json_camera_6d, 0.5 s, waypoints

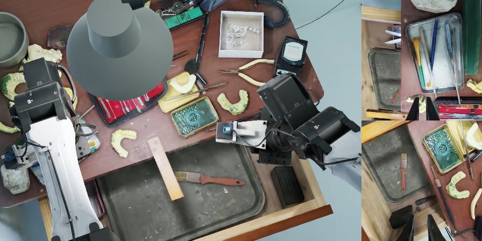R 142 38 995, -35 11 93, 7 -99 15, 20. L -214 53 997, -4 31 95, -43 -87 27, 11. Camera 1065, 0 -25 -97
{"right": {"position": [0.142, 0.038, 0.995], "rotation": [-0.933, -0.118, -0.340, 0.072, -0.987, 0.146], "gripper": 0.020}, "left": {"position": [-0.214, 0.053, 0.997], "rotation": [-0.904, 0.394, -0.164, -0.425, -0.865, 0.266], "gripper": 0.011}}

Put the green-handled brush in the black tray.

{"right": {"position": [0.078, -0.081, 1.041], "rotation": [-0.930, 0.283, -0.236, -0.302, -0.952, 0.048], "gripper": 0.012}, "left": {"position": [-0.230, 0.067, 1.025], "rotation": [-0.829, 0.527, -0.187, -0.559, -0.772, 0.301], "gripper": 0.010}}
